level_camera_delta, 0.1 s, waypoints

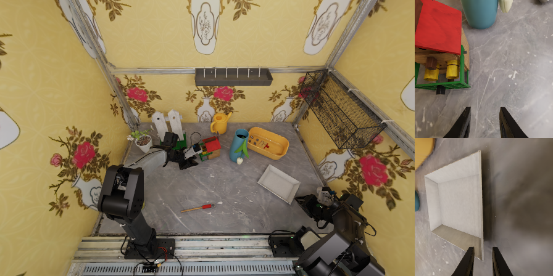R 427 752 237, -24 77 60, 60 60 -53, 20. L -71 704 431, 67 70 23, 27 5 -96, 32. Camera 802, -1 77 64, 100 1 0

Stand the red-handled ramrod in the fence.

R495475495501497503501 L510520430486500533499
